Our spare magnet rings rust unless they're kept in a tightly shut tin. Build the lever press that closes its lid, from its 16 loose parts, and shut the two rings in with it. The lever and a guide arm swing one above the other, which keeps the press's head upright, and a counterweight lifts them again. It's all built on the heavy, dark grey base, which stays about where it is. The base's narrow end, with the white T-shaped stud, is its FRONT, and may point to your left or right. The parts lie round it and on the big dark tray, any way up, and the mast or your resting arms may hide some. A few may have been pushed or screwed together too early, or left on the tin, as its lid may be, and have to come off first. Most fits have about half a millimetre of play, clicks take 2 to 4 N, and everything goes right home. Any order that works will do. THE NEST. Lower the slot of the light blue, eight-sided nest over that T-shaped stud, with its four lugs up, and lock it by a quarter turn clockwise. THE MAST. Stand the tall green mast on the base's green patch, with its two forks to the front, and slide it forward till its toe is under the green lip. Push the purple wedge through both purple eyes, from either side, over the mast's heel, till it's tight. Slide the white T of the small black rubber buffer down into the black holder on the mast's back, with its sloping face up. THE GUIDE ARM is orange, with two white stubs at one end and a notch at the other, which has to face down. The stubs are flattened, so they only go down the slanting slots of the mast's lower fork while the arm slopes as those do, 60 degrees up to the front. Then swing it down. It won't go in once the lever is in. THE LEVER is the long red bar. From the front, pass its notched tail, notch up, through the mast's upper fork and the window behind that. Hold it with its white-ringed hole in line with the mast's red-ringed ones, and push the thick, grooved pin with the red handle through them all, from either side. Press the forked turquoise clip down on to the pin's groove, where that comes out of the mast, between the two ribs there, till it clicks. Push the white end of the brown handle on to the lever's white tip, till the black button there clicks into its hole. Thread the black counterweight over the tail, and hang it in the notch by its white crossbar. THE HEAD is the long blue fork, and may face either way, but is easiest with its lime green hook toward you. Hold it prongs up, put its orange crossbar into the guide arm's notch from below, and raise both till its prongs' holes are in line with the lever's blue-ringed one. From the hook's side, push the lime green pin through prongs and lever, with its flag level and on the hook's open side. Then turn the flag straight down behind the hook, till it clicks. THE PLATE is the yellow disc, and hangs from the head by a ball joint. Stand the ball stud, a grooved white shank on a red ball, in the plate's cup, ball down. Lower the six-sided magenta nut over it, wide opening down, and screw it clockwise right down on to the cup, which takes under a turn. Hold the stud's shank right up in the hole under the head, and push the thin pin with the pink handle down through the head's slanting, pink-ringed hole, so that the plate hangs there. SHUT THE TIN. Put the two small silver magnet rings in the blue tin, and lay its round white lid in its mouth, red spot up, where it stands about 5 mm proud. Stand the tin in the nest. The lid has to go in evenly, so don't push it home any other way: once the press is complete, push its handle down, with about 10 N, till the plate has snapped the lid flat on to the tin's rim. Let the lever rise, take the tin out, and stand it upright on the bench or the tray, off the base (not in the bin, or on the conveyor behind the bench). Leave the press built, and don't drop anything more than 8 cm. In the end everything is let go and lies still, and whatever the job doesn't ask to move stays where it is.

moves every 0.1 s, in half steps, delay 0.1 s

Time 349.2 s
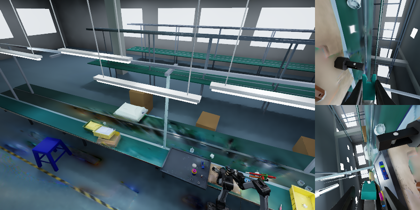C532 R705902522457514589490598480049 L699903525555523580509403522021

R500500500500500500460
R500500500500500500460
R500500500500500500471
R500500500500500500479
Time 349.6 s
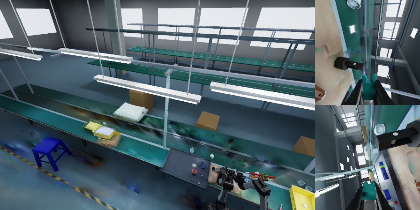C532 R705903522457514589490598480021 L699903525555523580509403522021

R500500500500500500479
R500500500500500500479
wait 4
L500500500501500498534
L500500500501500498534
L500500500501500498527
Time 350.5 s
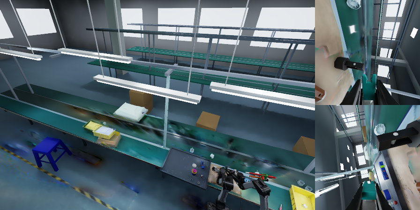C532 R705903522457514589490598480021 L699903525555523580509403521040

hold
hold
hold
hold
